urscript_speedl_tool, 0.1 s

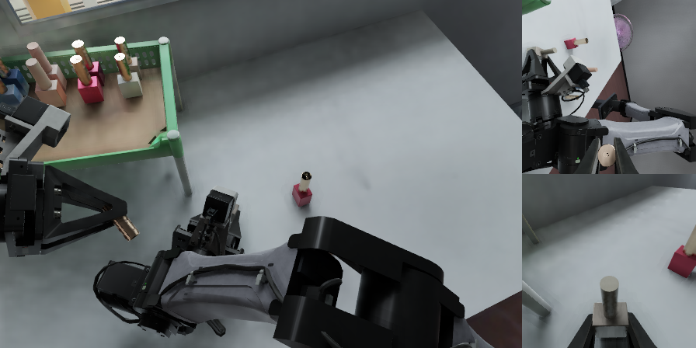R -38 597 267, 29 33 90, 94 7 -33, 29. L -139 381 173, 89 41 20, 43 -90 -7, 14. Camera 627, 3 87 50, 100 -3 0

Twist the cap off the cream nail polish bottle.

speedl(in_tool([0.000, 0.000, 0.000, -0.02, 0.00, 0.02]), a=5) # right
rq_move(255) # right
speedl(in_tool([0.007, 0.006, -0.005, -0.03, 0.04, 0.03]), a=5) # left
rq_move(254) # left
